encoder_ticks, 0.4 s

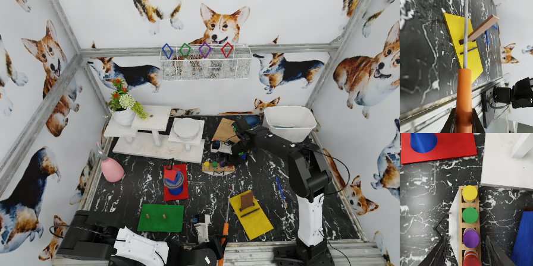R joints 23 119 91 -44 -31 -58, 385 -41 82, 3 58 -82, 100 -5 0, 47. L joints -97 77 18 22 -35 -89, 57 -15 75, 49 -72 -49, -9 -60 79, 16. Camera -129 67 884, 65 -1 -76, -3 -100 -1
2313,3398,3080,1546,1694,1383,47,947,2924,2258,2302,1651,1040,16

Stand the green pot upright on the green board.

2327,3438,3104,1575,1702,1397,48,947,2924,2258,2302,1651,1040,0
